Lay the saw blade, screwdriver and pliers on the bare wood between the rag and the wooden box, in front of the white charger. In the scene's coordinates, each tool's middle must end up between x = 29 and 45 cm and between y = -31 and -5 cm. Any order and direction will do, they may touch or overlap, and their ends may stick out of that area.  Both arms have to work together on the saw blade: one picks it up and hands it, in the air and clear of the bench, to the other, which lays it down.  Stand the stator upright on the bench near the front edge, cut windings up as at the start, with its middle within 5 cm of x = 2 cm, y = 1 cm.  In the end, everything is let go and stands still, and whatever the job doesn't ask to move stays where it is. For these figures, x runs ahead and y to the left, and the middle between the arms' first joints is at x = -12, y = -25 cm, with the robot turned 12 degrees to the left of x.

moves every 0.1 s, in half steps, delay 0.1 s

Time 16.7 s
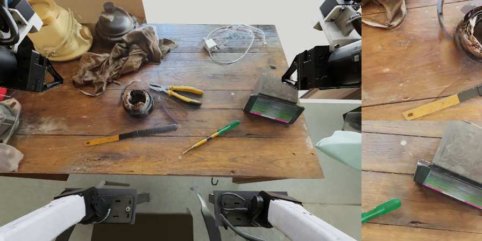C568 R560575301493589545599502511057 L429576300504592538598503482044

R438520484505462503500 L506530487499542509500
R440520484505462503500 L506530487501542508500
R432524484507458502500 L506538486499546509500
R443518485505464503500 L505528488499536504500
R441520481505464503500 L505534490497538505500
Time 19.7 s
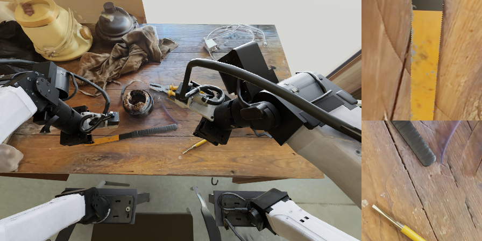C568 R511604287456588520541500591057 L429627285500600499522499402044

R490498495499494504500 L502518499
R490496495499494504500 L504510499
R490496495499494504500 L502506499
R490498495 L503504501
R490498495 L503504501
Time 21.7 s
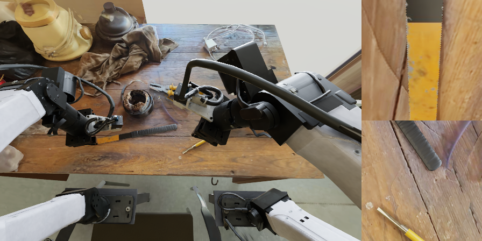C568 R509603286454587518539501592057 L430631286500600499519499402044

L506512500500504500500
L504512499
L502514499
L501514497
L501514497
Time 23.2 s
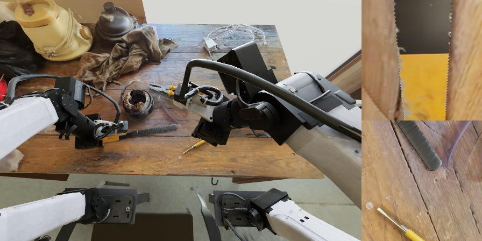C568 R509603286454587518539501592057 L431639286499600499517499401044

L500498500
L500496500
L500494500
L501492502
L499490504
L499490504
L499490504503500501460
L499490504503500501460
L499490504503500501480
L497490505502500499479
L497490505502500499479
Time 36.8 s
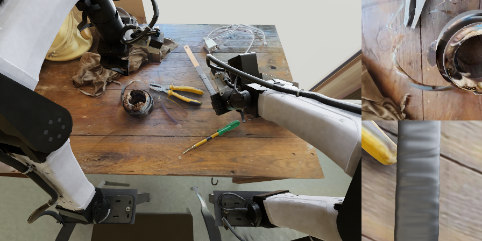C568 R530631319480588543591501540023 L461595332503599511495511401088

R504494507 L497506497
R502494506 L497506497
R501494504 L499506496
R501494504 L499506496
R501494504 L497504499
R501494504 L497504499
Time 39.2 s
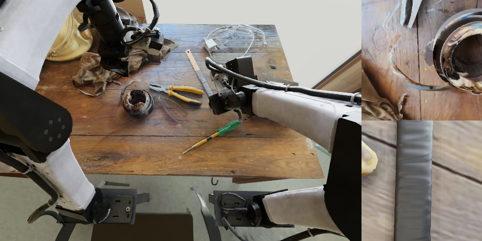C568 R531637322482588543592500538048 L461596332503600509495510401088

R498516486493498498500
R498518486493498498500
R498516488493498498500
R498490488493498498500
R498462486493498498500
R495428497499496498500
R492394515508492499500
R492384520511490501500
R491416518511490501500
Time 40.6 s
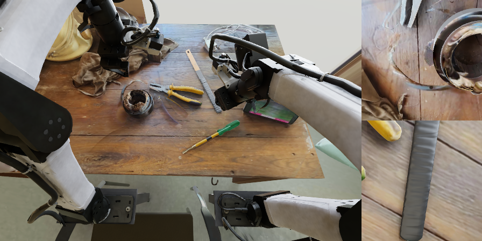C568 R534622316483593532586497551048 L461596332503600509495510401088

R494480487503440491500
R494482489503438491500 L523516501496504495500
R494484489501438491500 L545534502493508492500
R495484491502444493500 L566552502490514489500
R494488494503450495500 L581562503489516485500
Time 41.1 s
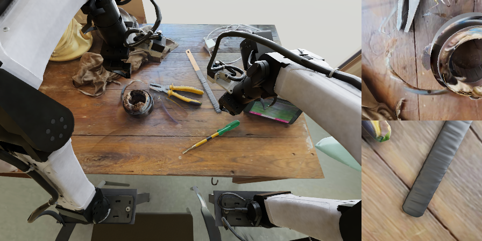C568 R535621312481595524564493576048 L463598331503600507493508401088

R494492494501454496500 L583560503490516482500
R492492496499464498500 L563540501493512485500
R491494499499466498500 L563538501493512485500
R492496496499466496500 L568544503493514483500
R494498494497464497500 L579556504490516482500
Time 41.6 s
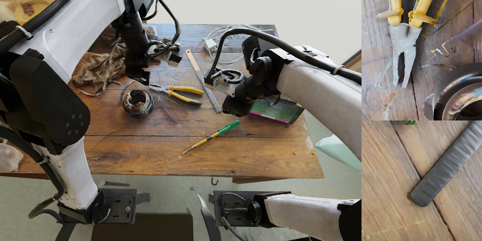C568 R536621310481596519546491588048 L475609332510599502485503401088

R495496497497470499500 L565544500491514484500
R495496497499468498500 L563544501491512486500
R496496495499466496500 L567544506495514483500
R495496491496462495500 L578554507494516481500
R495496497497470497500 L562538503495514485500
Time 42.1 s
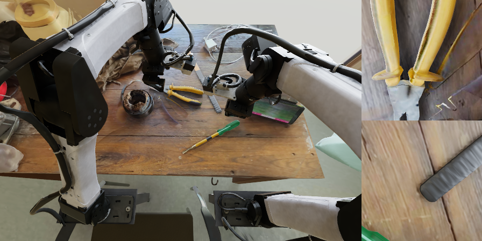C568 R537621308482597515530491595048 L486620333516599495478498402088

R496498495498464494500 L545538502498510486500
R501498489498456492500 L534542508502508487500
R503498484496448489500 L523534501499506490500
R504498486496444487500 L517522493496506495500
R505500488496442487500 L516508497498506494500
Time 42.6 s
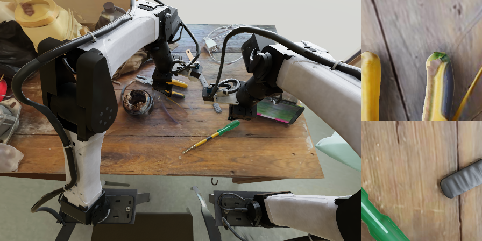C568 R538621304484598508508493599048 L492629333519598493474498403088

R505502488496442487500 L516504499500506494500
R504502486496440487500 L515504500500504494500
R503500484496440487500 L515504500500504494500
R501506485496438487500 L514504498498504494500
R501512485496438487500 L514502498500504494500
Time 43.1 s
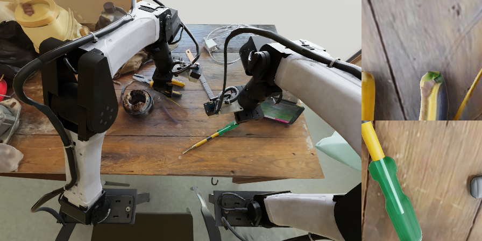C568 R540622301491600501477497597048 L492629333519598492474498403088

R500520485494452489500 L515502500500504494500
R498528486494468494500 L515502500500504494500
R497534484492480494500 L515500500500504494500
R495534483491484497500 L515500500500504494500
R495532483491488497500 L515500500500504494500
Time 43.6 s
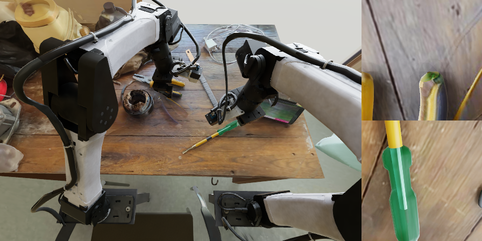C568 R541624300496600501458498591048 L492629333519598492474497403088

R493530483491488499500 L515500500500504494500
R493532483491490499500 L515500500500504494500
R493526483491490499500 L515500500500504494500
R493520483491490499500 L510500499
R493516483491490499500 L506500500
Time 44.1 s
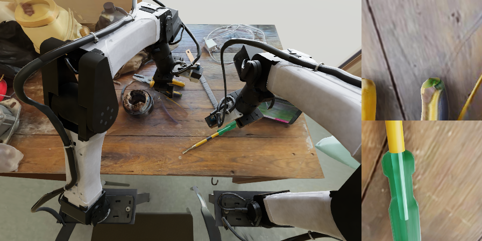C568 R542628300497600500456498590048 L493629333521597492473498404088

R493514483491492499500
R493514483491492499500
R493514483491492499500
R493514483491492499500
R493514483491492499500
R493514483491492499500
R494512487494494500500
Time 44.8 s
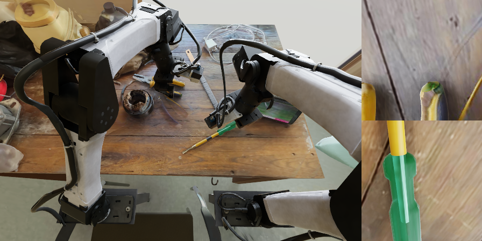C568 R541628300497600499455499589048 L494629333522597492472498404088

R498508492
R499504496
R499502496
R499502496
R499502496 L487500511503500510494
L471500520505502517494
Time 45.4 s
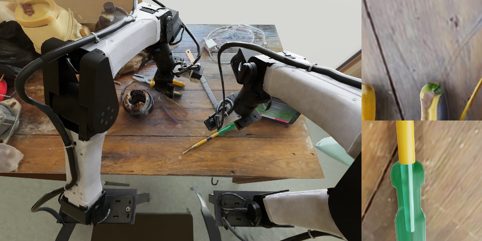C568 R541629299497600498453501588048 L494630333522597491472498404087

L457500529508502525500
L449498531509502527500
L449496531510502526500
L452496528510502524500
L455494523509500522500
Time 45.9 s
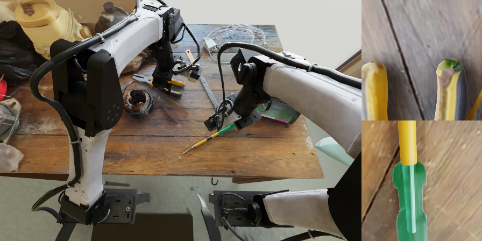C568 R541629298497600497453501588048 L490631337512599495469499405082

L456494520506500519500
L458494520505498517500
L458496520505498517500
L458494520505498517500
L459494517505498515500
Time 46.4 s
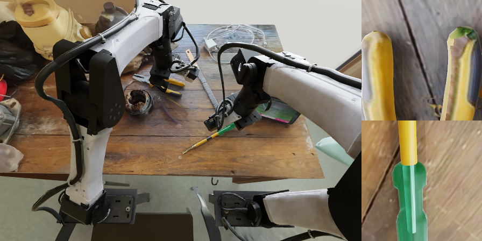C568 R541629298497600497453501588048 L486631339504600498468499405082

L467494515504498513500
L470492512503498510500
L475492508502498508500
L477492507502498508500
L477492507502496508500
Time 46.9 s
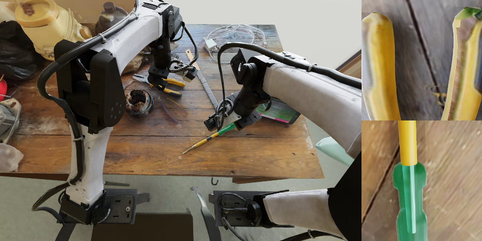C568 R541629298497600497453501588048 L484631341500600499467499405082

L477492507502496508500
L479492507502496506500
L479492507502496506500
L479492507502496506500
L479492507502496506500
L479492507502496506500
L479492507502496506500
L481494506502496506500
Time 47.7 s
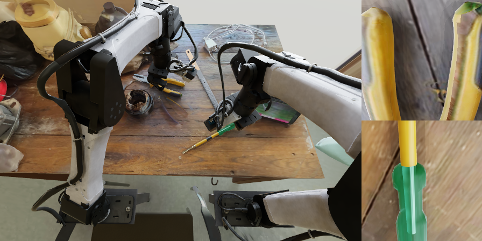C568 R541629298497600497453501588048 L484631341499600499468499405082

L489496504
L494496502
hold
hold
hold
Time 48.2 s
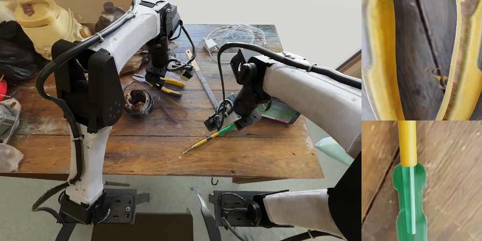C568 R541629298497600497453501588048 L482630342497600500469499405082

hold
L492506502502504506500
L487512504504508511500
L487530504504508511500
L489548499501508510500
L491552490499506509500
L493546483496506506500
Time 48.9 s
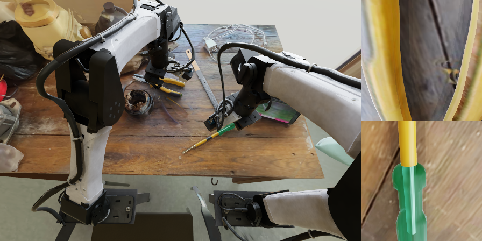C568 R541629298497600497453501588048 L480633343493600503467501406082

L495540483495504504500
L499536484
L500534485
L499536484
L499536484
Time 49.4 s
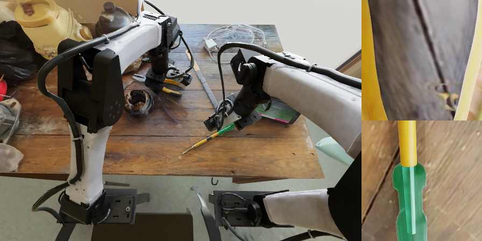C568 R541629298497600497453501588048 L479639342492600502466499406082

L498540482
L498548480495504504500
L497556478495504504500
L495556478493502504460
L495556478491502505460
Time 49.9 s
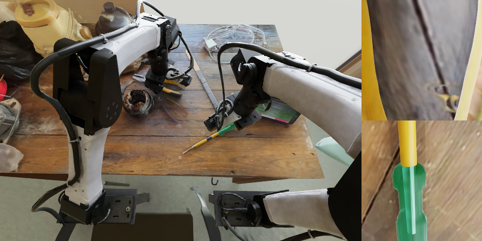C568 R541629298497600497453501588048 L479639342493600505466502406072

L496554482491502505460
L496554482491502505460
L496554482491502505460
L496554482491502505460
L496530482490502503490
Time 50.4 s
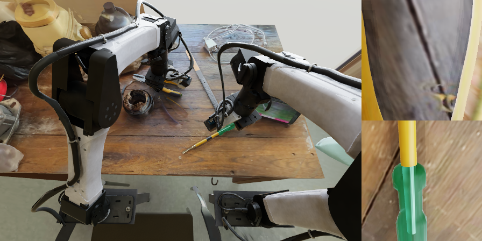C568 R541629298497600497453501588048 L479639342492600505466502406059

L496508482490502503490
L499466484493502504490
L503426489495502504490
L509396508506496498490
L519378534518488492490
L524408543524476488490
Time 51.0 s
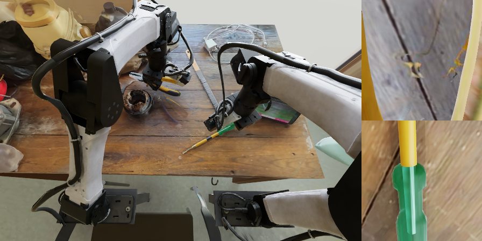C568 R541629298497600497453501588048 L478629339490599498467495406059

L526448542525466488490
L527482538521460487490
L529492537519456486490
L527500540517458488490
L527502538515462489490
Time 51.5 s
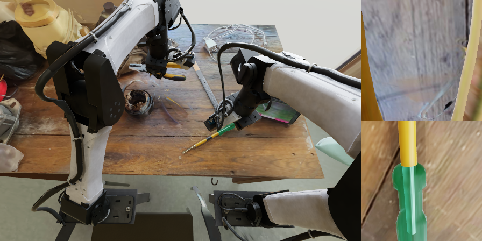C568 R541629298497600497453501588048 L481623346494599508486507401059

L525504532511466490490
L519494521510476493490
L518492515507486496490
L514490512505492496490
L514494510503496497490
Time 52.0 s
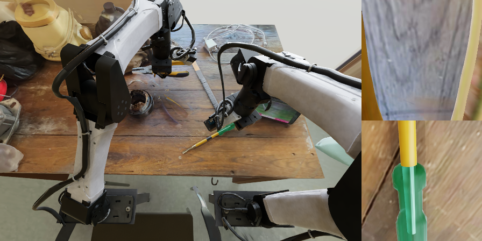C568 R541629298497600497453501588048 L482627351495599510502510401059

L512498505
L512498505502498499490
L512498505500498500490
L512494505
L513490506
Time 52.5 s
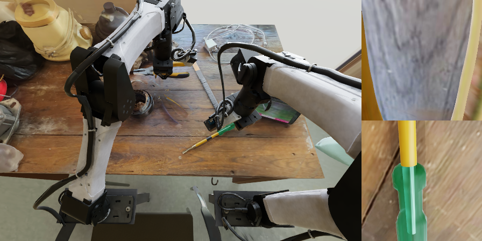C568 R541629298497600497453501588048 L482631351493600507503507400059

L512480505507498496490
L513476506507498496490
L511476503505498496490
L512476505507498496490
L512478505507498496490
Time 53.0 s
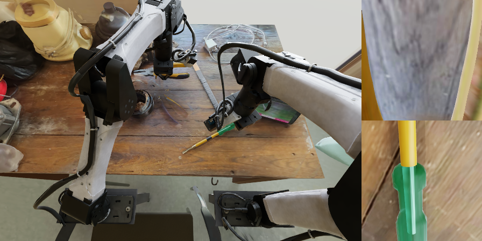C568 R541629298497600497453501588048 L482632351493600506503506400059

L512480505505500496490
L511480501505500496490
L512480505507500496490
L511480503505500496490
L510482499
L511480503505500496490
L511480503505500496490
L511480503505500496490
L512480505507500496490
L512480505507500496490
L511482501
L510482499
L510482499
L510482499
L511480501
L511480501
L511480501
L511480501
L511480501
R500514494 L508490499
R502528487500498500500 L508500498
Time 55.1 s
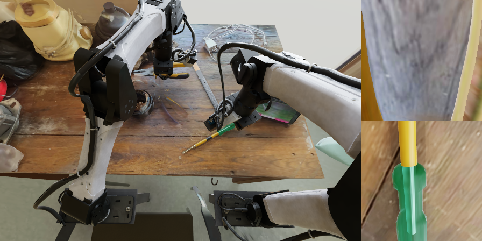C568 R541630298497600497453501588048 L482632351493600506503506400059

R502538487 L506504494
R502538493 L504494494505500496490
R501530496 L506482500509500495490
R500526494 L509478501509500495490
R501520496 L509488501509500495490
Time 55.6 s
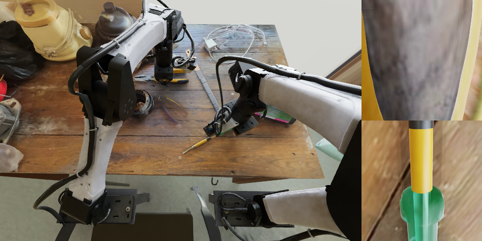C568 R541637296497600497453502588048 L482639350492600504503504400059

R499520498 L509496501507500496490
R501520497 L508496499507500496524
R501522496 L508496499505500496524
R501522496 L510496497503500497519
R501528491 L506500486
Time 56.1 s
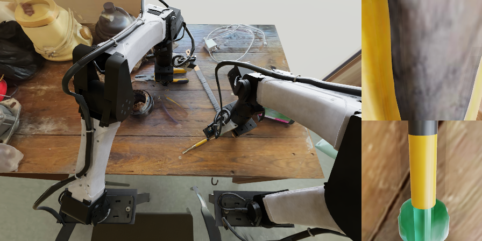C568 R541639296497600498453501588048 L482638352494599509503509400081

R503528489497498499460 L505472488501500497500
R503528484495498497460 L505446488505500496500
R507526477491500497475 L503418482510496493500
R507524475491500497479 L500390479513492489500
R507524475491500497479 L498374475517490488500
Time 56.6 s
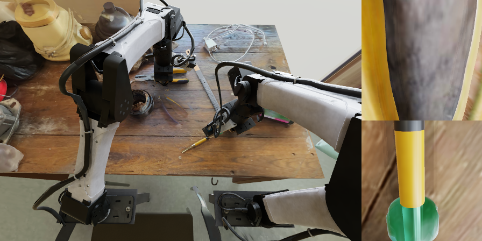C568 R540639298496600501453497588022 L482635351494599510504510401081

R507524477491500497479 L490392457513482487500
R507524477491500497490 L481418433503476489500
R507524477491500497490 L475438422498472488500
R507524475491500497490 L474448420496468487500
R507524477491500497490 L471452417495464485500
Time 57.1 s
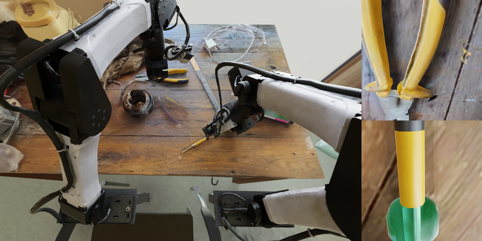C568 R540639298496600502453497588022 L478619341496599513515513402081

R507524477491500497490 L468456420495464485500
R507506475489500497490 L467460418495462485485
R507488477489500497490 L469462416495462485485
R507472481491500497490 L471462417495464485494
R503444495 L472464419495464485500
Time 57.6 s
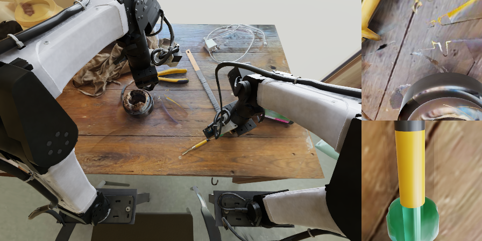C568 R541639295496600496452502588022 L471612326499600508536508407067

R500416519508500499490 L471468417493464485500
R495392537517502501490 L471472415493464485500
R495414537520502502490 L482480438496474487500
R496426547517516501490 L490504455496480489500
R498428553513530500490 L493530460497484490500
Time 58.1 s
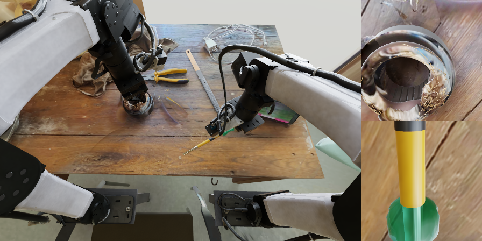C568 R541628293497600492453505588022 L464607314503600505553503415067

R499440568513542500490 L495528466496488493500
R500464573510550499490 L501508477500492494500
R502484566506556498490 L505492488504494492500
R506486563504558499490 L505492490504496492500
R507484567506560498490 L505494490504496492500
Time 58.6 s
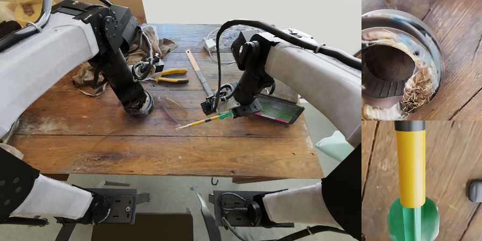C568 R539622303497600495474504596022 L463612310503600501557499418067

R509482568508562499490 L503494491504496494500
R509482568508562499490 L503494491504496494500
R509482568506562498490 L503492491504496494500
R510482570506560498490 L503492491504498494500
R510482570506560498490 L503492491504498494500
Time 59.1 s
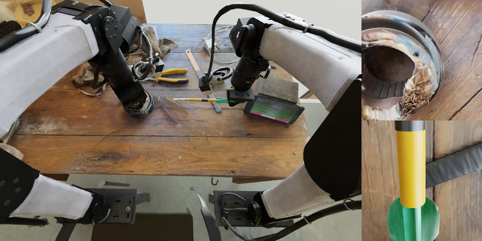C568 R539622314496600496507504600022 L463612310504600501557499418067

R511482568508562498490 L503492491504498494500
R512482570508562498490 L503494491504498494500
R513482567508562498490 L503494491504498494500
R514484569508562498490 L504494492503498495500
R514484569508562498490 L502496493
